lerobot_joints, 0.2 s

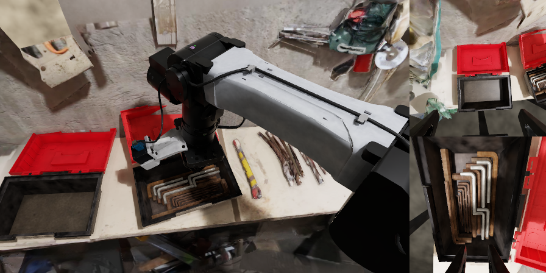R joints 43 127 120 -81 -5 -64, 309 1 113, -4 8 -100, 96 29 -1, 26. L joints 12 77 97 -83 7 11, 277 347 300, 47 -2 -88, -2 -100 2, 95. Camera 60 -13 555, 58 -1 -81, -2 -100 1
{"right_j1.pos": 43.1, "right_j2.pos": 127.4, "right_j3.pos": 120.0, "right_j4.pos": -81.1, "right_j5.pos": -4.6, "right_j6.pos": -63.8, "right_grip.pos": 28, "left_j1.pos": 12.0, "left_j2.pos": 76.7, "left_j3.pos": 97.0, "left_j4.pos": -83.3, "left_j5.pos": 7.1, "left_j6.pos": 10.9, "left_grip.pos": 100}

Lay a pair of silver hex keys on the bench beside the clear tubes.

{"right_j1.pos": 44.4, "right_j2.pos": 132.0, "right_j3.pos": 119.6, "right_j4.pos": -76.9, "right_j5.pos": -5.6, "right_j6.pos": -62.0, "right_grip.pos": 24, "left_j1.pos": 12.0, "left_j2.pos": 76.7, "left_j3.pos": 97.0, "left_j4.pos": -83.3, "left_j5.pos": 7.1, "left_j6.pos": 10.9, "left_grip.pos": 100}
